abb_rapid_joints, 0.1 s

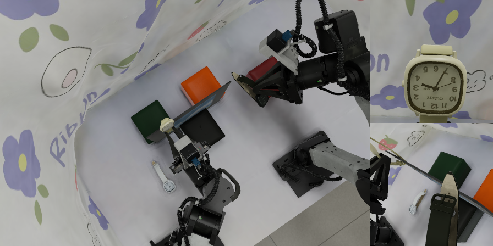R joints -10 72 85 -81 -53 -22, 247 -137 321, 37 75 -55, 52 -66 -54, 13. L joints -54 55 32 19 -57 -2, 279 82 278, 100 5 -4, 5 -100 -4, 15. Camera 210 83 977, 9 -6 -99, -56 -83 0
T_ROB_R: MoveAbsJ [-9.8,71.6,85.2,-81.1,-53.3,-21.8], vmax, fine, tool0;
T_ROB_R: g_MoveTo 13.1;
T_ROB_L: MoveAbsJ [-54.4,54.9,31.8,18.7,-57.1,-1.5], vmax, fine, tool0;
T_ROB_L: g_MoveTo 14.6;

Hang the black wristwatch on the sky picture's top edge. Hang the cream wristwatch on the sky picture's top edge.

T_ROB_R: g_MoveTo 8.8;
T_ROB_L: MoveAbsJ [-54.3,57.4,25.6,28.5,-57.0,-2.2], vmax, fine, tool0;
T_ROB_L: g_MoveTo 10.2;
